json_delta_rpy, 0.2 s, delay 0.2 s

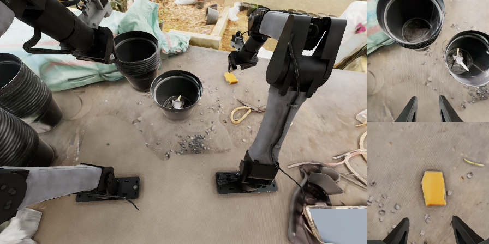R 479 -285 94, 31 5 -95, 21 -98 1, 61. L 282 169 301, 54 -14 -83, -26 -97 0, 30. Camera -85 -7 555, 52 -4 -85, -5 -100 1

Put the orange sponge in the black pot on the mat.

{"right": {"position": {"x": 0.8, "y": -3.3, "z": -6.3}, "rotation": {"roll": -0.1, "pitch": 0.2, "yaw": 0.2}, "grip": 0.67}, "left": {"grip": 0.32}}
